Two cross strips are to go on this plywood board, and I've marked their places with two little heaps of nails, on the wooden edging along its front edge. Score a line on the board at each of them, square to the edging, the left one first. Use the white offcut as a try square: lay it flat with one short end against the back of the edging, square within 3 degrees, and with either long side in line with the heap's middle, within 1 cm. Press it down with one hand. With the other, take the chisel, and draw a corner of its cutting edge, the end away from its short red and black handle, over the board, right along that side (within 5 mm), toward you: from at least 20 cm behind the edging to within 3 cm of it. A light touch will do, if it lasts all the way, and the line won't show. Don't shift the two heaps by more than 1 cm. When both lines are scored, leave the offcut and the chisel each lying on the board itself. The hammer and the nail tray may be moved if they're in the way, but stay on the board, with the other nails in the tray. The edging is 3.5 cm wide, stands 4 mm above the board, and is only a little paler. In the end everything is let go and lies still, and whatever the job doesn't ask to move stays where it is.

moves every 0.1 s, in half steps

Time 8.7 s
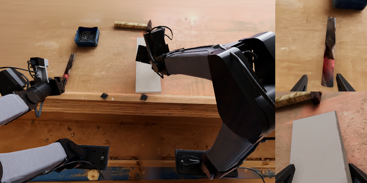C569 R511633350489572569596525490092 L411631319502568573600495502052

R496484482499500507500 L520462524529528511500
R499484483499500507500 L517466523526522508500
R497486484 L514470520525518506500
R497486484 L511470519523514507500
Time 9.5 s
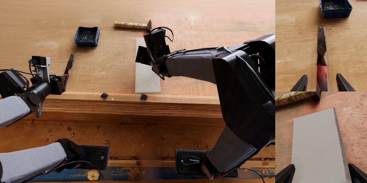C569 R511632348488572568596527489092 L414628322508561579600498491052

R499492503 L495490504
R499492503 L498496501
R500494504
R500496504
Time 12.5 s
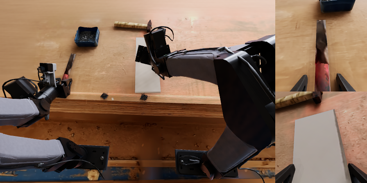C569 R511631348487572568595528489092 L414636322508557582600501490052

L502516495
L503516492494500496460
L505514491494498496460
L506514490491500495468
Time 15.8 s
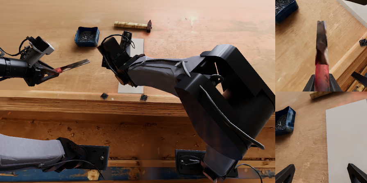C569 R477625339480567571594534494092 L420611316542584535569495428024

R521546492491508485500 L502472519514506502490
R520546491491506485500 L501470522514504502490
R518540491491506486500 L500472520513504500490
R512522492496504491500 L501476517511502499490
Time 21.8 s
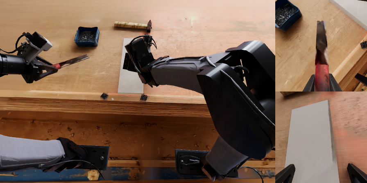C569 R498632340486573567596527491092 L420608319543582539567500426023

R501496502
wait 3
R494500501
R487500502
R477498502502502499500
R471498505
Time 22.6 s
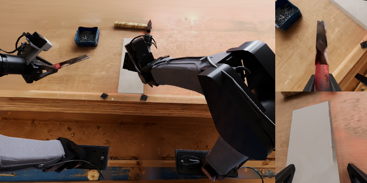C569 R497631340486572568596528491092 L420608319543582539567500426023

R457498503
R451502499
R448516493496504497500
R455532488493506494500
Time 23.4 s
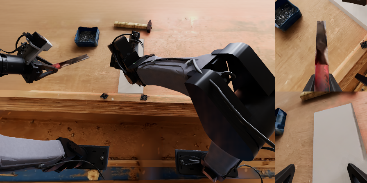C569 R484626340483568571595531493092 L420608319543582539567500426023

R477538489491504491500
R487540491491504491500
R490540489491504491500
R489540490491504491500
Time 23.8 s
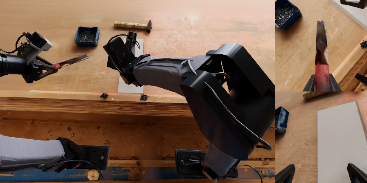C569 R482626339483569571595531492092 L420608319543582539567500426023

R481540489491504491500
R481540489492504493500
R489540490494504492500
R497540493493504490500
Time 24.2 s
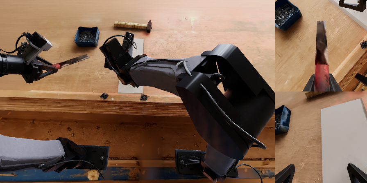C569 R480626339483569571595532492092 L420608319543582539567500426023

R499540494493504490500
R499540494491504491500
R499540494491504491500
R501536493494502492500
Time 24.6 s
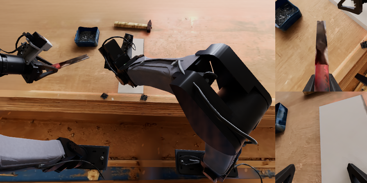C569 R479628339485570570595530491092 L420608319543582539567500426023

R503522492495502494500
R503518492494500496500
R504518494495500498500
R503518492
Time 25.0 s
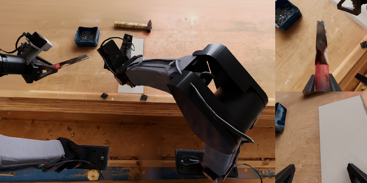C569 R479629339486570570595529490092 L420608319543582539567500426024

R503518492
R503518492
R504516494
R506494493
R506472493
R507454492
R510436493
R528438507500502500500
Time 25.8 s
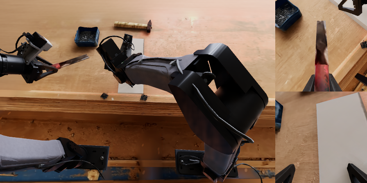C569 R480629337489573567596525489092 L420608319543582539567500426024

R545438521502504504500
R570438545505510506500
R594440564508514507500
R590442564511512508500
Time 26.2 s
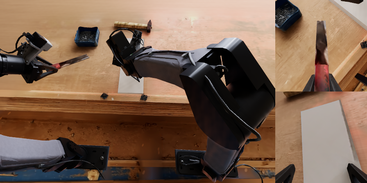C569 R489629341493576565595524482092 L420608319543582539567500426024

R573446552512508506500
R534454530513500505500
R505458520516494506500
R493472512516492506500
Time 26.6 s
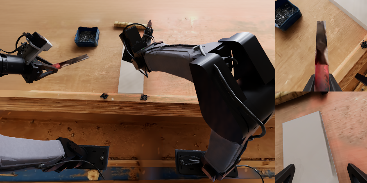C569 R499631346498577564594523475092 L420608319543582539567500426024

R492482515517492508500
R490486520517494508500
R490492520517494508500
R491486522516494506500
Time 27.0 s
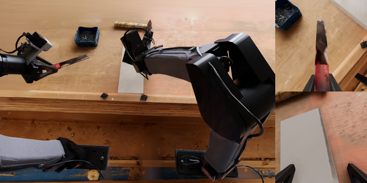C569 R499633346497576565594525476092 L420608319543582539567500426024

R492484517513494505500
R493484514511494504500
R497484512510494502500
R496484511510496502500
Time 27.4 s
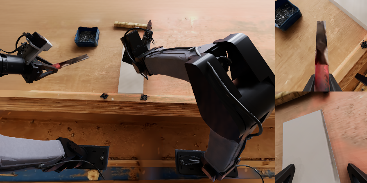C569 R498633347496574567594526477092 L420608319543582539567500426024

R498486510510496502500
R498486510507496501500
R499486507505496502500
R498486505
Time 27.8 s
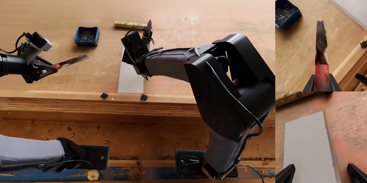C569 R498633347494573568594526480092 L420608319543582539567500426024

R497486504
R497488504
R499488503
R499488503
R499488503
R501488502
R501488502
R501490502
R501490502
R501490502
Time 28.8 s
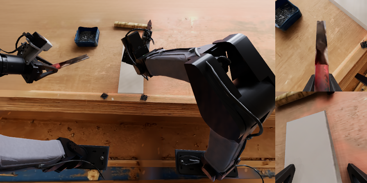C569 R498633347493573568594527481092 L420608319543582539567500426024

R501490502
R499490503
R499492503
R501496502
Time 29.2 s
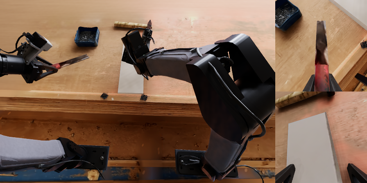C569 R498632348493572569594528481092 L420608319543582539567500426024

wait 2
R495500498
R488502494500498500500
R477504489500496500500
R468504484502492499500
R452504474502488499500
R439504465502486499500
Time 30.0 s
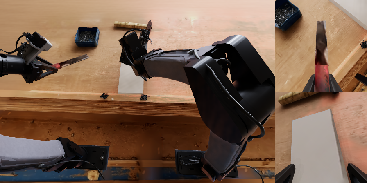C569 R495632346491572569595528483092 L420608319543582539567500426024

R438506463500486500500
R441506464500486500500
R447506467500486500500
R452506469498488501500
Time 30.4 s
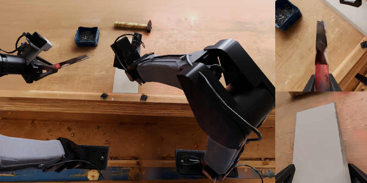C569 R488631342487572569596527489092 L420608319543582539567500426024

R459506473498490501500
R462504476498490501500
R465504477498490501500
R466504479498490501500
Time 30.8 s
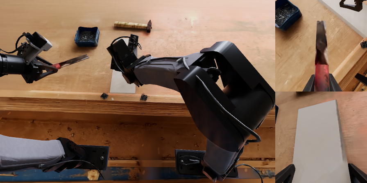C569 R485631340486572568596527492092 L420608319543582539567500426024

R465504477498490501500
R465502477498490501500
R465502477498490501500
R471502481498492501500
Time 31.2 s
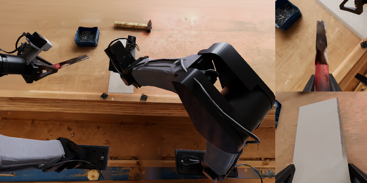C569 R483631338485571568596527494092 L420608319543582539567500426024

R474502483498494501500
R478502486498494501500
R481502487498494501500
R479502488498494501500
R479502488498494501500
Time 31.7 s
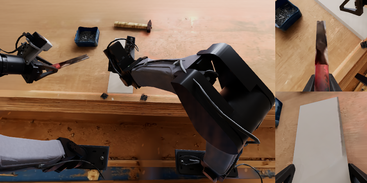C569 R482631338484571568596526495092 L420608319543582539567500426024

R481502489498494501500
R485502492
R494502496
hold
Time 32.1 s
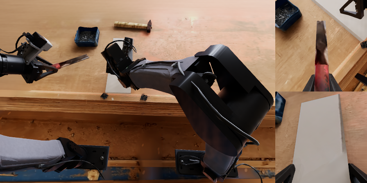C569 R480631336483572568596527496092 L420608319543582539567500426024

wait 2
R518498500
R536494501
R542474500
R544454499
R533438504
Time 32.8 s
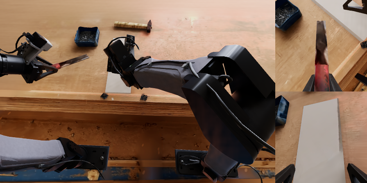C569 R482626336479571567595530498092 L420608319543582539567500426024

R525436501
R517464499494502496500
R512482501490500498500
R512500497481496502460
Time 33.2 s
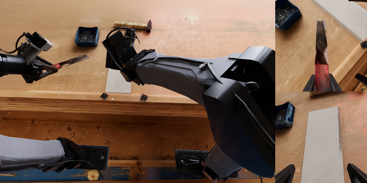C569 R482620335478573565595530499083 L420608319543582539567500426024

R510508493474494506460
R510510493466492512460 L508496512502504508490
R508514489461488516460 L514494524503508516490
R506522484455486517464 L521490541506514526490
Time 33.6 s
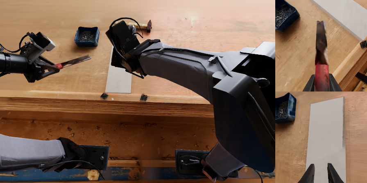C569 R481619334469579553593537500017 L423608320542583536564501423024

R504534476450484517483 L519482555512516534490
R503542474452484516500 L515474568518516542490
R502556472451486512500 L509464580523516549490
R507566472457488507500 L510458591525518552490
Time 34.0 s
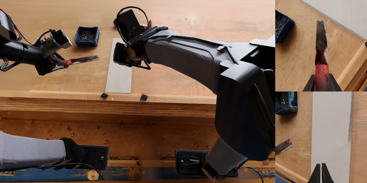C569 R480619332457583535589547499005 L430609326533589533552512415024

R507562477464490504500 L509456595526518556490
R510560484476494500500 L509458598526518556490
R510558493484496499500 L509466598526516554490
R513562498489498496500 L507470599524516551490
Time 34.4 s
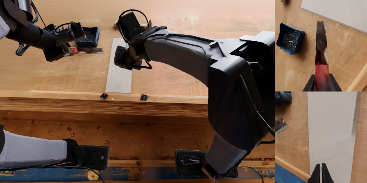C569 R479623330453585525587549497005 L436603336516591538534531411024

R514568502491500495500 L506478601521516550490
R515566504494500496500 L506482597520514546490
R517566503496500495500 L507480594520512542490
R522572499492500493500 L507480585518508534490
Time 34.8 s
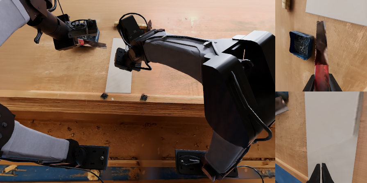C569 R479625330453585525587549497005 L440603345505591540520538410024

R524576495491500491500 L507480581519506526490
R532588489488502488500 L507494572516502519490
R537594480484502485500 L509508566516498515490
R542598476481502483500 L509522562514498511490
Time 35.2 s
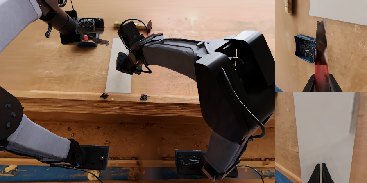C569 R480631328455587522588547496005 L444604351500591542512542410024

R544598475480502481500 L508526558515496508490
R545594474480502481500 L502518550514494507490
R549602468479502479500 L495512542512494506490
R549602468479502479500 L494510534510494506490
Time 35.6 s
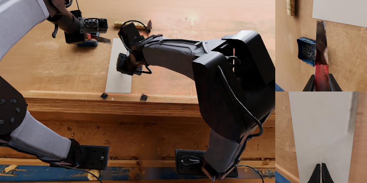C569 R480632328455587521588547495005 L445605354500590544511544411024

R549602468479502479500 L494510529509494505490
R549602468479502479500 L494510529509494505490
R549602468479502479500 L493510528507494506490
R549602468478502477500 L496510524506494504490
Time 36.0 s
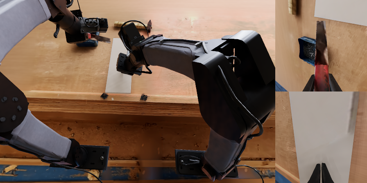C569 R480632328454586521588547496005 L444606356498589546511545412024

R549602468478502477500 L497506517505496502490
R549602468478502477500 L498498510
R549602468478502477500 L498496505
R549602468478502477500
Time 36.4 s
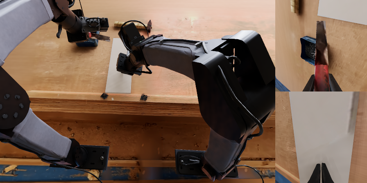C569 R480632328454586521588547496005 L444607358496588548512548413024

R549602468478502477500
R549602468478502477500
R549602468478502477500
R549602468478502477500 L499510498
R549602468478502477500 L499520498
R549602468478502477500 L502528499
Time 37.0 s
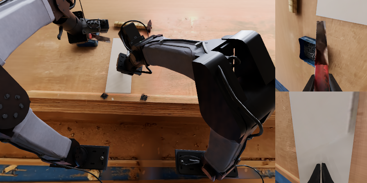C569 R480632328454586521588547496005 L444609357496588547512547413024

R549602468478502477500 L505528502
R549602468478502477500 L511528499498502501490
R549602468478502477500 L517532494494502501490
R549602468478502477500 L521534488489504501490
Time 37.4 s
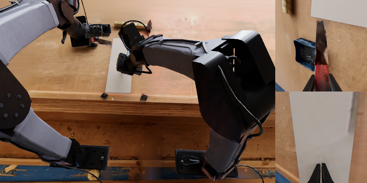C569 R480632328454586521588547496005 L445612357496589546512546412024

R549602468478502477500 L519538480487504500490
R549602468478502477500 L516542468482504500490
R549602468478502477500 L513546458479504499490
R549602468478502477500 L512546446480504500490
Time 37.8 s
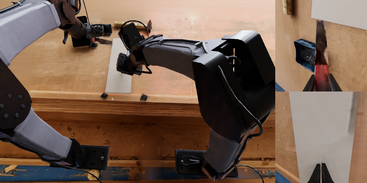C569 R480632328454586521588548496005 L446612357496588546512547412023

R549602468478502477500 L511546435480506500490
R549602468478502477500 L509544421478506501490
R549602468478502477500 L508540410476506500490
R549602468478502477500 L507538397472508502490
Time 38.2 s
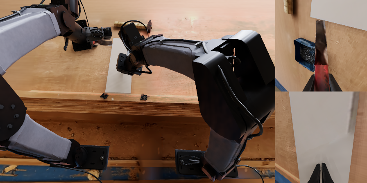C569 R480632328454586521588548496005 L446614354496586550514550415024

R549602468478502477500 L508536390470508503490
R549602468478502477500 L510532389472510502490
R549602468478502477500 L510530389471510500490
R549602468478504477500 L508530390471512500490
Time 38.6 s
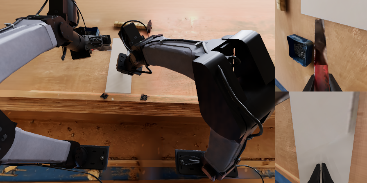C569 R480632328454586521588548496004 L445614346495587550515550415024

R549602468478502477500 L509528392471512500490
R549602468478502477500 L511528391471512500490
R549602468478502477500 L510528389473512499490
R549602468478504477500 L510526389473512499490
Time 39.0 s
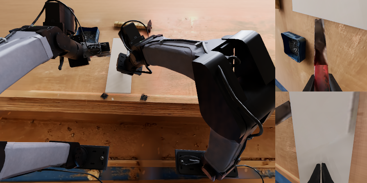C569 R480632328454586521588548496004 L444614337494587549515550415024

R549602468478502477500 L511526391473512499490
R549602468478502477500 L510526394473512499490
R549602468478502477500 L510524396473512499490
R549602468478502477500 L511524393475512499490
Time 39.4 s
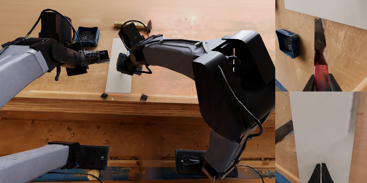C569 R480632328454586521588548496004 L444614330494587549515549414024

R549602468478502477500 L511524393475512499490
R549602468478502477500 L511524393475512499490
R549602468478504477500 L511522397475512499490
R549602468478504477500 L511522397475512499490
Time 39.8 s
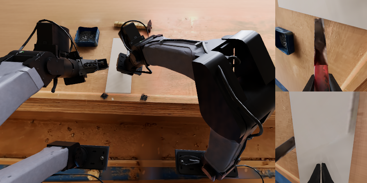C569 R480632328454586521588548496004 L443614320493587549515549414024

R549602468478502477500 L511522397475512499490
R549602468478502477500 L511522397474512497490
R549602468478504477500 L509522398476512496490
R549602468478502477500 L511522397476512496490
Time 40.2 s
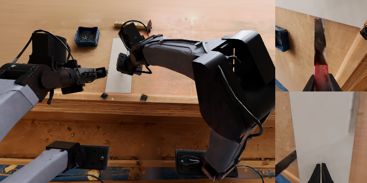C569 R480632328454586521588548496004 L443614311493587548515549414024

R549602468478504477500 L512522399477512498490
R549602468478504477500 L510522400477512498490
R549602468478502477500 L512522404477512498490
R549602468478502477500 L512522417476512496490
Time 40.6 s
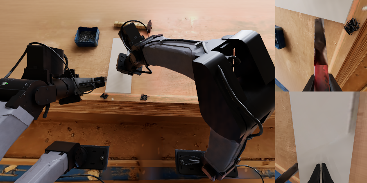C569 R480632328454586521588548496004 L443614303493588548514548414024

R549602468478502477500 L512522423478512495490
R549602468478504477500 L512522428478512495490
R549602468478504477500 L513522425478512495490
R549602468478502477500 L513522430478512495490
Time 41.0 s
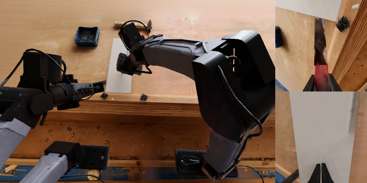C569 R480632328454586521588548496004 L442614299493588547514548413024

R549602468478502477500 L515522433479512497490
R549602468478504477500 L516522435479512497490
R549600468478504477500 L515522433479510497490
R548602466478502477500 L515522433478510495490
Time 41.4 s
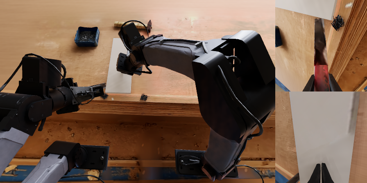C569 R480632328454586521588548496004 L442613296492588548513548413024

R549602468478504477500 L516522440480510494490
R549602468478504477500 L515522447479510492490
R549602468478504477500 L515522453479510492490
R548602466478502477500 L516522455479510492490
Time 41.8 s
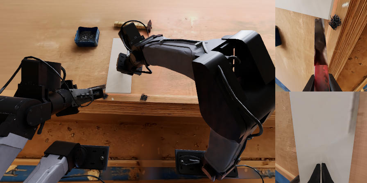C569 R480632328454586521588548496004 L442613295492588548513548413024

R549602468478502477500 L516522455479510492490
R549602468478504477500 L516522455480510494490
R549602468478504477500 L516522455480510494490
R548602466478502477500 L515522457480510494490
R550602465478502477500 L514522460480510494490
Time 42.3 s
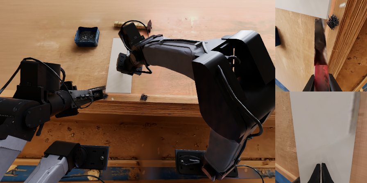C569 R480632328454586521588548496004 L442613293493588547513548413024

R550602465478504477500 L514522465480508494490
R550602465478504477500 L513522467482508495490
R550602465478504477500 L512520470484508494490
R551602467478504477500 L512520470484508494490
R551602467478504477500 L506508499492504497490
R550602465478504477500 L500496529500500500490
